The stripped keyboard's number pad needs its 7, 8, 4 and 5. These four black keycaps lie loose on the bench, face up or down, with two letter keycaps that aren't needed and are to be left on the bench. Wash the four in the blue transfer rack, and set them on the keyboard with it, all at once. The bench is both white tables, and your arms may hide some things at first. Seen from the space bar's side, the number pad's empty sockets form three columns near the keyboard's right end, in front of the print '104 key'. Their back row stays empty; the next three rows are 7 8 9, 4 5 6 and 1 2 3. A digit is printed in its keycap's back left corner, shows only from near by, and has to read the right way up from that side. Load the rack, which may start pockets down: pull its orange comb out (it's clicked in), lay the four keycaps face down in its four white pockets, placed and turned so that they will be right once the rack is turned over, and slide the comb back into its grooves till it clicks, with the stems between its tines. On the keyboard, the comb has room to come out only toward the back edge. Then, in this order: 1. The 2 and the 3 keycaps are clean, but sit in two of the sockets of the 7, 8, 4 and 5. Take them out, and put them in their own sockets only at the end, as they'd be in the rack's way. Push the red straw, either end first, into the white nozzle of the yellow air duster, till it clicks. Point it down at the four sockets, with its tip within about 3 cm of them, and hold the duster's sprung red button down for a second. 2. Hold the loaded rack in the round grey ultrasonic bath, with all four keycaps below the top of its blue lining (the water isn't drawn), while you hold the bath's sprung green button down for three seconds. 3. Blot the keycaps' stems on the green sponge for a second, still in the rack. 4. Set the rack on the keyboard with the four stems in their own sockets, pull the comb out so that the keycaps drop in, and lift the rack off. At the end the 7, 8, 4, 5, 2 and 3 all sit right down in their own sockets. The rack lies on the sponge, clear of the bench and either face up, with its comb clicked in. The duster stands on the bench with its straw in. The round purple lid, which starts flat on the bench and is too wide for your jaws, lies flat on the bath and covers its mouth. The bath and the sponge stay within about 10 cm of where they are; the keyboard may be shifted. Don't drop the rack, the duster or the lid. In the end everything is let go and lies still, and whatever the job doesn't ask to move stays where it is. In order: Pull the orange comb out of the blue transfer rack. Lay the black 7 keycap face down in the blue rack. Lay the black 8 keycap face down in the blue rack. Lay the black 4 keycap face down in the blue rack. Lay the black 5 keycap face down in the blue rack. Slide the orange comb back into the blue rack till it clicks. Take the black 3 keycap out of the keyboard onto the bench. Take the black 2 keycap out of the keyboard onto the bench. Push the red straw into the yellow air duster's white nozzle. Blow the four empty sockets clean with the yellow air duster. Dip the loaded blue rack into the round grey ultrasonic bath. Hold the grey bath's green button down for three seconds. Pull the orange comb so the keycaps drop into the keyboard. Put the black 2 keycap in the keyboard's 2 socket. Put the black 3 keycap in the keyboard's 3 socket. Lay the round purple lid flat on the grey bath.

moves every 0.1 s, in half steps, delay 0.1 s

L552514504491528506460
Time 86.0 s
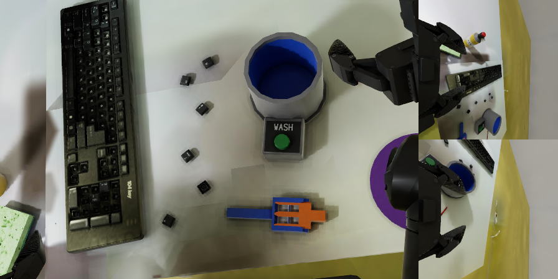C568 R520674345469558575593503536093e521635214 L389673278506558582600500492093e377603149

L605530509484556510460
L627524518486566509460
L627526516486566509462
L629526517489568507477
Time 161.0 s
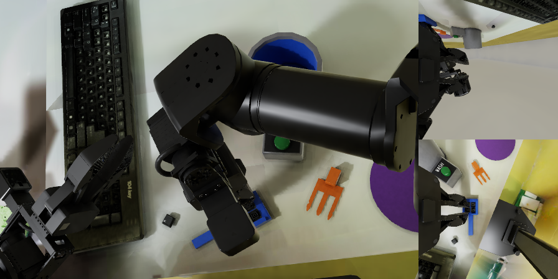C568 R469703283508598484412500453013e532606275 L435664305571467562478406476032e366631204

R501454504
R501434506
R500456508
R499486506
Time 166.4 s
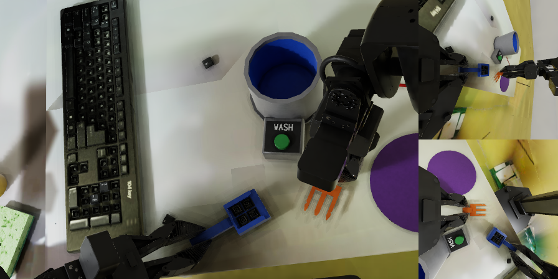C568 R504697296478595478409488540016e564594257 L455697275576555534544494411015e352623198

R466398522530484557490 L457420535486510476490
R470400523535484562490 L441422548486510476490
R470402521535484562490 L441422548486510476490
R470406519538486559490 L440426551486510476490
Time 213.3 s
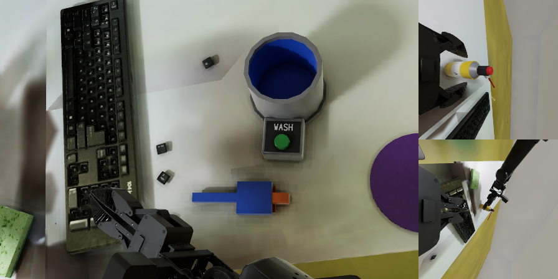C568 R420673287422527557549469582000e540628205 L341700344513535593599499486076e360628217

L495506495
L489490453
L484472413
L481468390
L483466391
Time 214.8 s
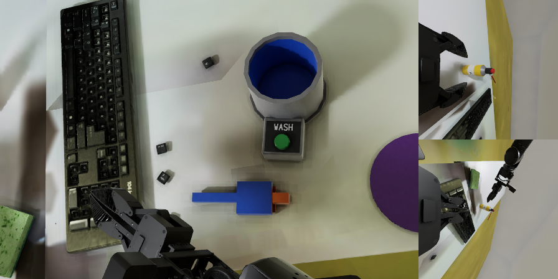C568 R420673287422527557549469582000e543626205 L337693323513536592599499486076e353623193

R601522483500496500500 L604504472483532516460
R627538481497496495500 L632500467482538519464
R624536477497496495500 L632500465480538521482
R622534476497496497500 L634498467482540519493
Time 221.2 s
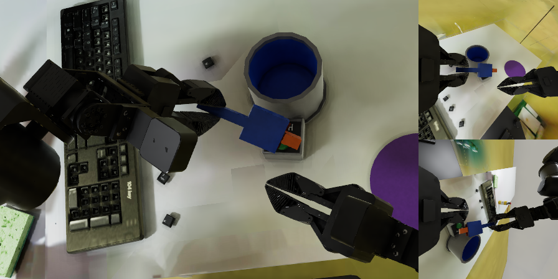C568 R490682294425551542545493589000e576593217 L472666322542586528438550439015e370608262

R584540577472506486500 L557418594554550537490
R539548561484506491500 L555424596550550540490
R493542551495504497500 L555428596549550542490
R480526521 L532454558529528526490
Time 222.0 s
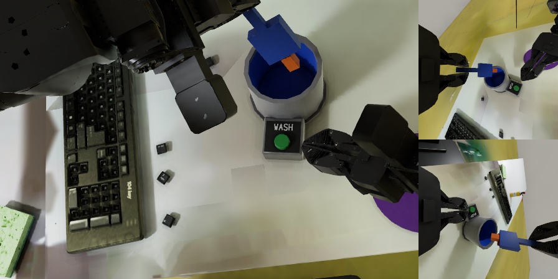C568 R496691305430560538548500588000e574598221 L481651343530583547411542483015e383592277

L507500494
L507500494
L508500492
L509500494
L507500494
L507498494
L508498492
L508500492
L508534492
L508568490
R498500500 L507590486
R495502503 L509586488
R487506507 L509586488
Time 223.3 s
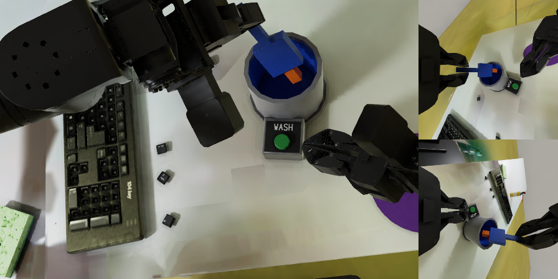C568 R496692305430560538548500588000e573599222 L482666342530583547411542483015e385596275

R480508511 L507586488
R473512515 L507564488
R467514518 L508540490
R465516518 L511516493
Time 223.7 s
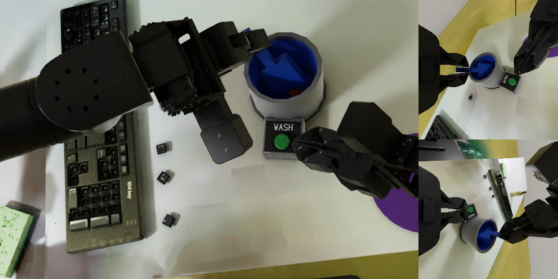C568 R491694308430560538548500588000e570603222 L482679341530583547411542483015e388601273

R464514521 L508506492
R478514513 L509500494
R493510506 L509498494
R502514501 L509498494
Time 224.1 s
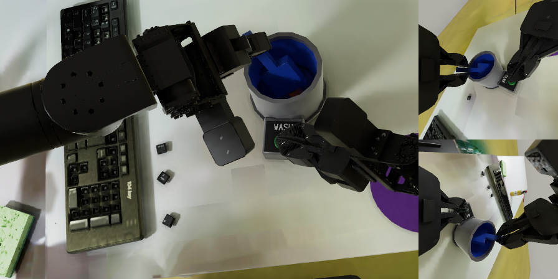C568 R486697310429560538548500588000e567608224 L482680341530583547411542483015e388602272

R500516500 L509498494
R500510500 L509498494
R501506498 L509498494
R503506495 L509498494
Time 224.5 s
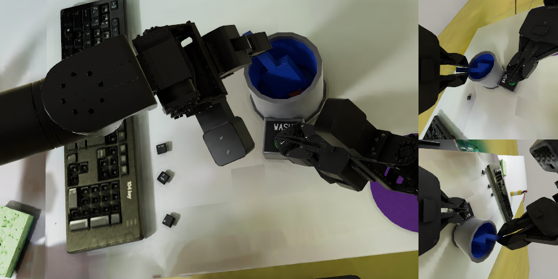C568 R486698311429559538548500588000e566609224 L482680341530583546411542483015e388602272

R503506495 L507500496
R503504495 L505500497
R503504495
R503504495
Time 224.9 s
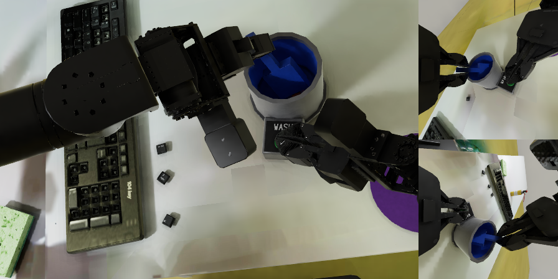C568 R486698311429559538548500588000e566609224 L483679340531583546411542484015e389602272

R503504497
R505504497
R503504497
R503504497
R503504497
R503504497
R503504497
R503504497
R503502497
R503502497
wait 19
R500476500 L500498500
R500452500 L500496500
R495430505 L500488502
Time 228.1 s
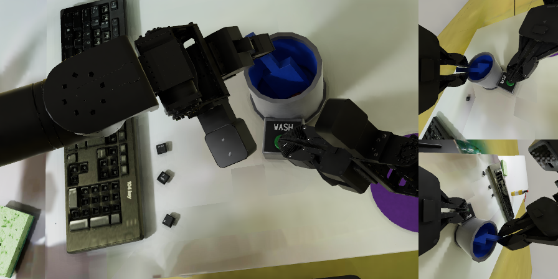C568 R487696309431561538548501588000e568606224 L483679340531583546411542483015e388601273

R492424508 L500478502
R492450508 L499448502
R491476506 L499426502
R491488504 L503412505
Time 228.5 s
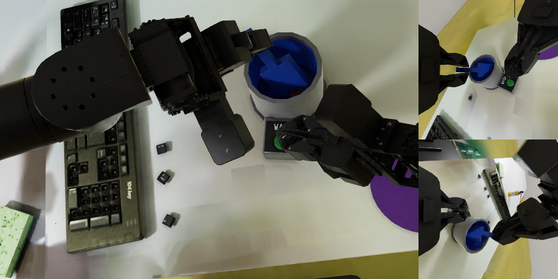C568 R487688309430561538548501588000e572600224 L483671340530584545411541483015e387599274

R491486506 L501412504
R492488508 L491420498500498498490
R492488508 L483428496497496497490
R492488508 L443464476491488488490
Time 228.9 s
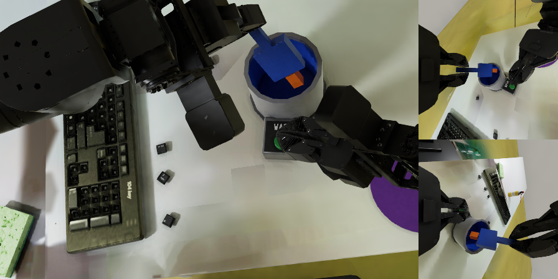C568 R487688309430561537548501588000e572600224 L480655339531584544412543480015e377596273

R492488508 L407494460485478481490
R492488508 L378524442479474480490
R492488508 L379524438479474478490
R494490508 L375524441480472476490
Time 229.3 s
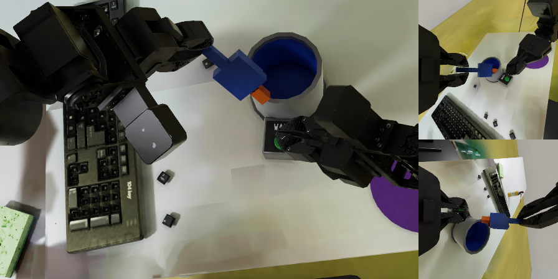C568 R487687310430561538548500588000e572601224 L460657329535585539423550460015e361599264

R497492505 L378524442480472478490
R499494502 L375528441479472480490
R498496500 L375530441479472480490
R498496500 L373532441477472481490
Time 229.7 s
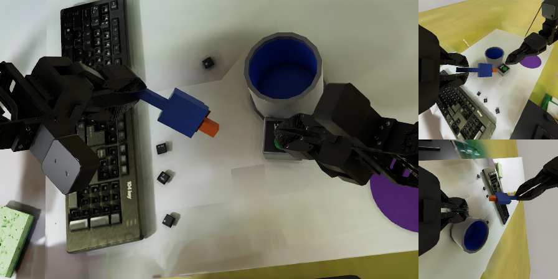C568 R486686310430560538548500588000e572601224 L432664315543584533445553436015e338597242

L374534443478472483490
L374534445478474485490e439450403
L374538443476474485490e449444411
L372542445476472485490
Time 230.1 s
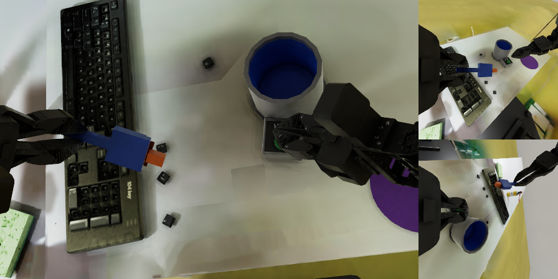C568 R486686310430560538548500588000e572601224 L409671303549583527466546418015e326588224

L370544446476472487490
L370546444475474487490
L370548444475474487490
L370552444473474490490
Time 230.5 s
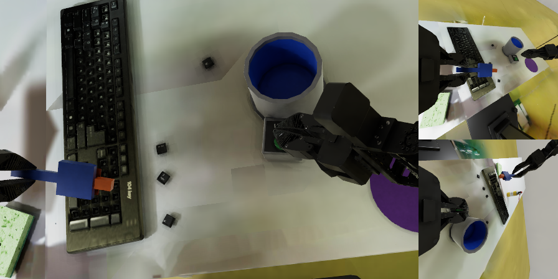C568 R486686310430560538548500588000e572600224 L384679292554581521487533407015e321579215

L373556441471474490490
L375556441473474490490
L373558441473474490490
L375558439471474490490
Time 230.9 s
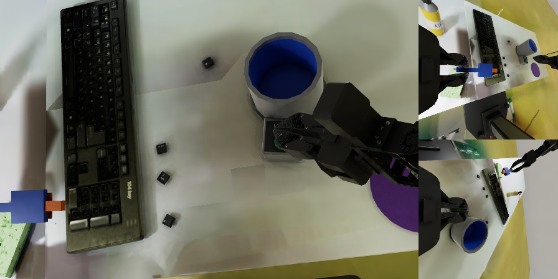C568 R486686310430560538548500588000e572600224 L360689281559580515507514401015e321579213

L378558442471474490490
L408562456478482493490
L437568469487488497490
L476542487495494497490
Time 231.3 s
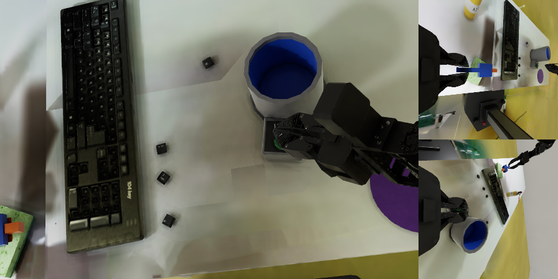C568 R486686310430560538548500588000e572600224 L344701273561578511518500402015e323587214

L492516494e509522496
Le502508491
hold
hold
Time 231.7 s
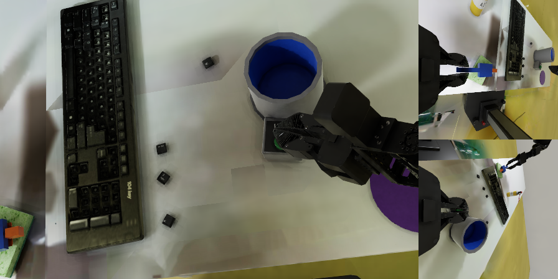C568 R486686310430560538548500588000e572600224 L343702273561578512519500402015e325591214

hold
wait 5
L498518499
L497538497499500504490
L500534500
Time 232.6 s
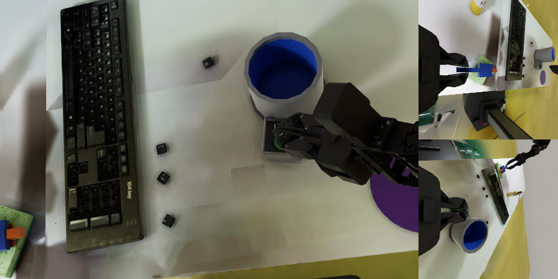C568 R486686310430560538548500588000e572600224 L343706272560579511518499402015e326593215

L499518504
L497506503
L496502501
hold
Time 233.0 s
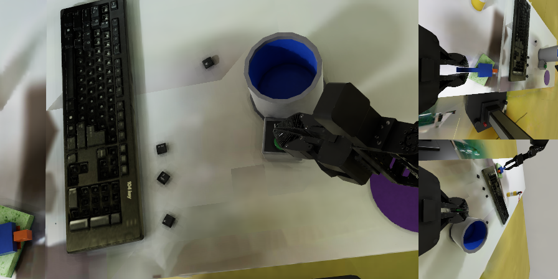C568 R486686310430560538548500588000e572600224 L344708272560579511519499402015e327596215

hold
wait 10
L500502502
L500504502
hold
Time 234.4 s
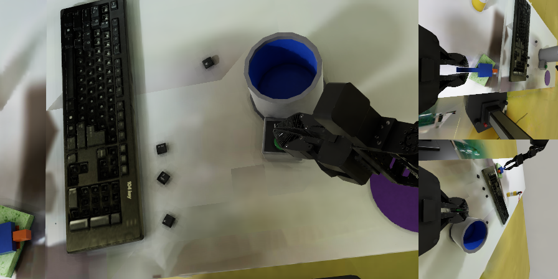C568 R486686310430560538548500588000e572600224 L343708273560579511519500402015e327596216

hold
hold
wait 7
R448502487500486498530 L500486498
R398502476500472498530 L500474498
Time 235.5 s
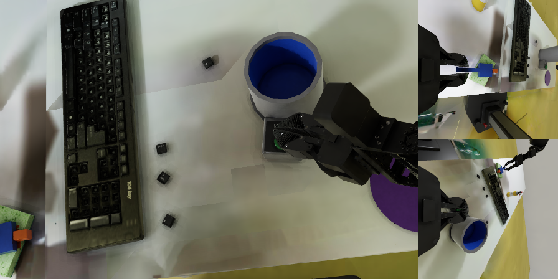C568 R484687309430562535545500589005e570603226 L343708273560580511519499402015e327594215

R367492475500468502524 L523454509
R372494478500470502509 L545440518
R369494477500468502500 L592442534501506498490
R371496476500468502500 L621456544501508498490
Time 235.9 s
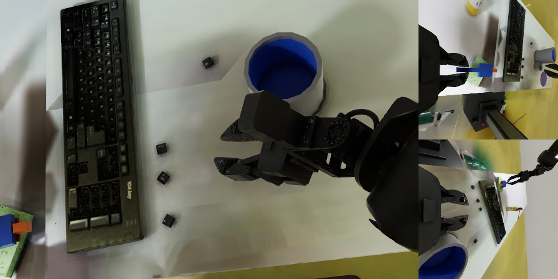C568 R454687302423561515520501598030e559614233 L355698277559580510518498402015e323587214

R374498478503470503500e426554542 L642462555503508495490
R375500475501470504500e417550542 L638468554503508497490
R375500474499470504500 L640476556503508497490
R376498477501470504500 L640480556503508497490
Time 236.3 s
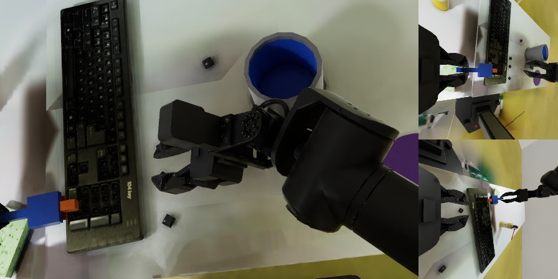C568 R429687297420559498498501600030e544623242 L381695287559580507514499401015e325589217

R408516484502478501500 L600506541503506497490
R442536491502486501500 L559530525e530558514
R478532495500494500500 L520534508e521540501
R493512497 L509516502
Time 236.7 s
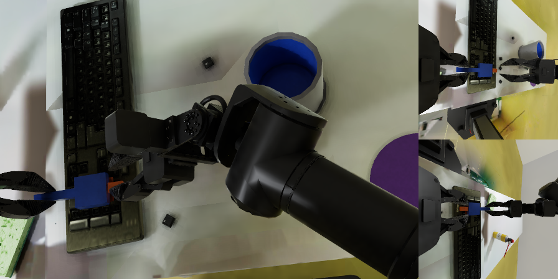C568 R419692294419558492489500599030e535626247 L392699291560580507512500401015e328596220

hold
hold
hold
hold
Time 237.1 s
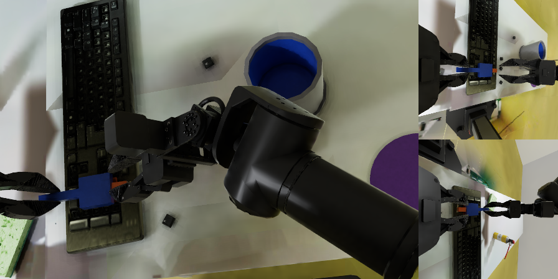C568 R419692295419558492489499599030e534626247 L392699292560580507512500401015e329598220

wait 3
L500502498
L499504496500502498490
L499506496
L500508498
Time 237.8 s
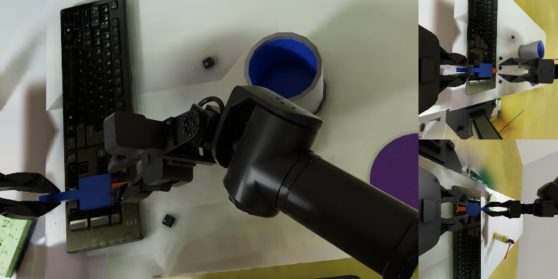C568 R419692295419558491489499599030e534626247 L392700291561579507511500401015e329598220

L501508498
L502506500
L500506500
L500504500
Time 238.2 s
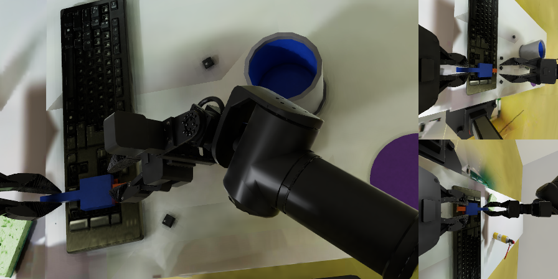C568 R419692295419558491489499599030e534626247 L392701291561579507511500401015e330599220

hold
hold
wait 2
R500520498
R499538496
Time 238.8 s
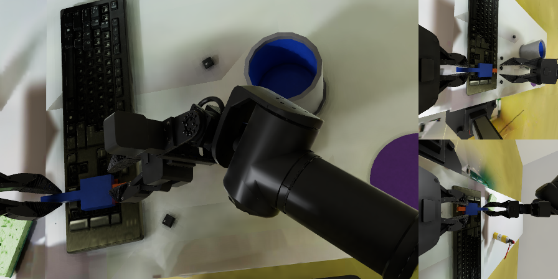C568 R418694295419558491489499599030e532627247 L392701291561579507511500401015e330599220

R501550496498502500500
R501552496
R501538496
R501522496
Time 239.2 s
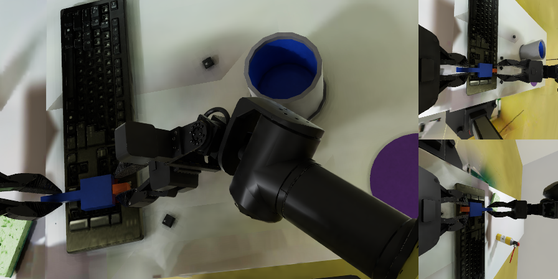C568 R418702294419558491489500599030e530628247 L392701291561579507511500401015e330599220

R500508500
R500504500
R500500500500500500470
R500500500500500500470
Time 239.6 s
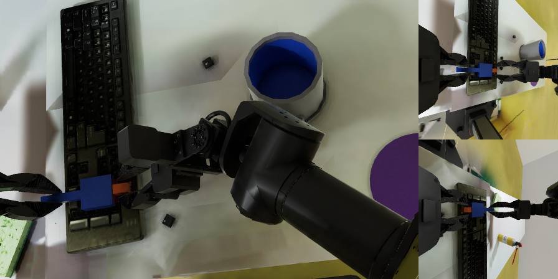C568 R418703294419558491489500599021e529628247 L392701291561579507511500401015e330599220

R500500500500500500480
R500500500500500500486
R500500500500500500486
R500500500500500500486
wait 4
R504500501
R509500502 L500500498
R513500501
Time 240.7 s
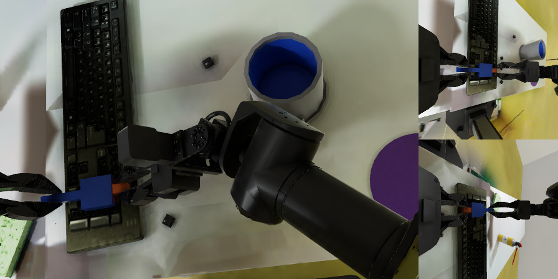C568 R419702294419558491489500599016e530628247 L392701291561579506511500401015e330599220

R515500501
R517500502
R517500502
R521500503
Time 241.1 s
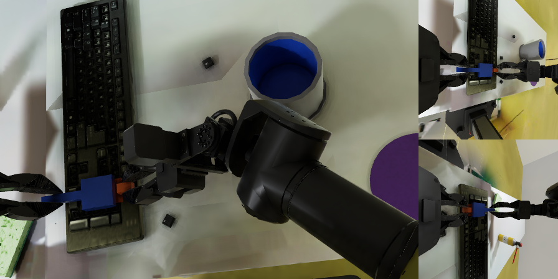C568 R421702294419558491489500599016e531627246 L392701291561579506511500401015e330599220

R523498503
R525498502
R525498502
R525498502
